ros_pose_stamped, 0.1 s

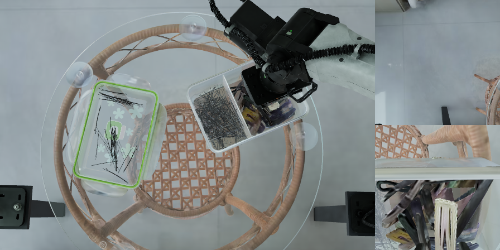R 216 -144 66, 0 0 -100, 41 -91 0, 28. L 274 444 314, 46 -1 -89, 0 -100 1, 94. Camera -8 -6 854, 20 1 -98, 2 -100 -1
right_pose: {position: {x: 0.2163, y: -0.1435, z: 0.0658}, orientation: {x: 0.978, y: 0.208, z: 0.001, w: 0.002}}
right_gripper: {position: 0.0285}
left_pose: {position: {x: 0.2741, y: 0.4442, z: 0.3142}, orientation: {x: 0.971, y: 0.000, z: 0.239, w: 0.004}}
left_gripper: {position: 0.0940}

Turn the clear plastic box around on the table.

right_pose: {position: {x: 0.2021, y: -0.1142, z: 0.0953}, orientation: {x: 0.978, y: 0.209, z: 0.006, w: -0.001}}
right_gripper: {position: 0.0283}
left_pose: {position: {x: 0.2741, y: 0.4442, z: 0.3143}, orientation: {x: 0.971, y: 0.000, z: 0.239, w: 0.004}}
